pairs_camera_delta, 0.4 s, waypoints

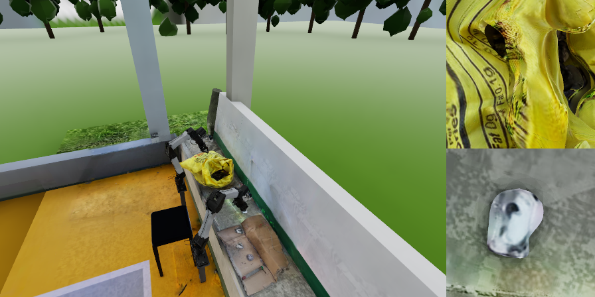R 151 484 1730, 20 68 70, 61 48 -63, 64. L -157 9 1969, 47 63 62, 31 54 -78, 95. Camera 1433, 0 -83 -56

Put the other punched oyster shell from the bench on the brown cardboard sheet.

R: position x=+6 y=+14 z=+30 rotation rx=-0.9 ry=+3.5 rz=+1.1 grip=-1 | L: position x=+0 y=+0 z=+0
